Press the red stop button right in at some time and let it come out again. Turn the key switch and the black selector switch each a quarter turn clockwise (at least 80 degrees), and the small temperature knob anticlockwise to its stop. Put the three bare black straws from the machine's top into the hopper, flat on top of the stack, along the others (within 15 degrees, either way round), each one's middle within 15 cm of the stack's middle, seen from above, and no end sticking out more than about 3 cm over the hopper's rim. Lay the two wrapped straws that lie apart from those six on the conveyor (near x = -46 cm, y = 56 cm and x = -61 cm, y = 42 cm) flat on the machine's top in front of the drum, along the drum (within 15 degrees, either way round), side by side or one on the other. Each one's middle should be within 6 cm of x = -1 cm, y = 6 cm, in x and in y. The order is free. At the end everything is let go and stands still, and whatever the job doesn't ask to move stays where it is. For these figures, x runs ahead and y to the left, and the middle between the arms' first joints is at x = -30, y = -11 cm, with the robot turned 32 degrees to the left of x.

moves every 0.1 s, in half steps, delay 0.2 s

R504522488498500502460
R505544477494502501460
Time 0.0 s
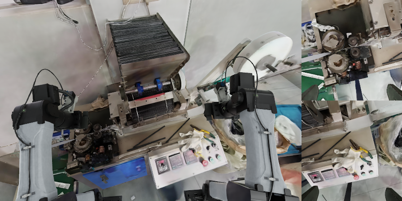C549 R568632344498589546600499507092 L419632334495590544600502507092

R509560467493502503460
R507560463498502502460
R508558461500502502460
R506560460497500504477
R505562462497500506500
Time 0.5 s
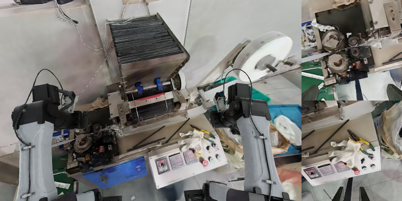C549 R570646337498593538600500503004 L419632334495590544600502507092

R505562464497500506500
R503562464497498506500
R503564466497498506500
R503564466497498504500
R503566466497498504500
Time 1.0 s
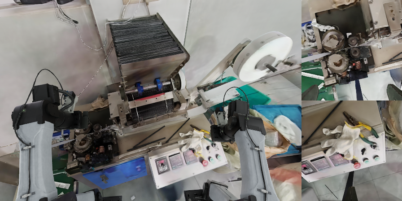C549 R572662328497595531600503500000 L419632334495590544600502507092

R505564466497500504500
R505564466497500506500
R505566468497498506500
R504568470499498506500
R502568470499496504500
